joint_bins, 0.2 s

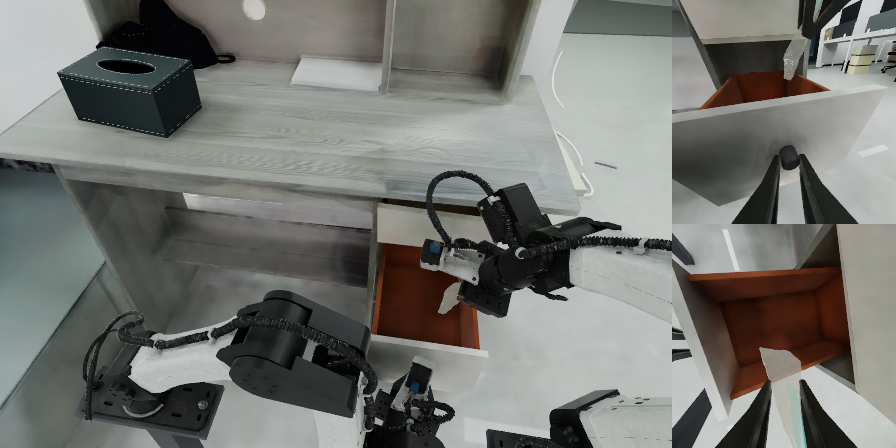R joints 31 66 39 -36 -3 -49, 228 -165 213, 38 28 -88, 92 -22 32, 28. L joints -95 145 59 54 -78 -31, 126 -108 96, 96 -27 -12, -27 -96 -1, 20. Camera -242 -23 793, 71 12 -70, 16 -99 0

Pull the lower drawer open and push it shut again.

133 145 118 154 130 132 62 128 128 128 128 128 128 38
